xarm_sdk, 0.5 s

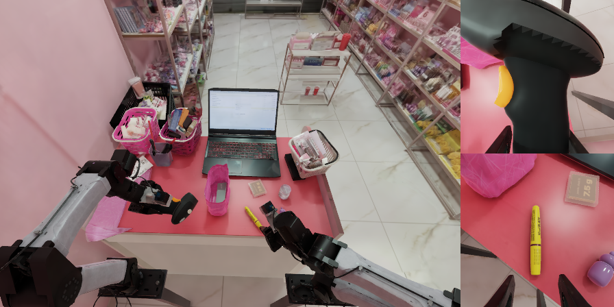R 176 -144 77, 57 41 -71, 58 -81 0, 44. L 208 221 158, 6 -53 -85, -96 21 -19, 51. Camera -96 -34 804, 64 3 -77, 3 -100 -2
right.set_servo_cartesian([176.0, -144.0, 77.0, 179.9, -44.5, 35.6])
right.set_gripper_position(391)
left.set_servo_cartesian([208.0, 221.1, 158.1, -167.1, -29.4, -108.8])
left.set_gripper_position(458)

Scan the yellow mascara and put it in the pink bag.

right.set_servo_cartesian([196.8, -127.0, 23.5, 180.3, -45.0, 35.3])
right.set_gripper_position(398)
left.set_servo_cartesian([208.3, 221.1, 158.1, -167.1, -29.4, -108.7])
left.set_gripper_position(414)
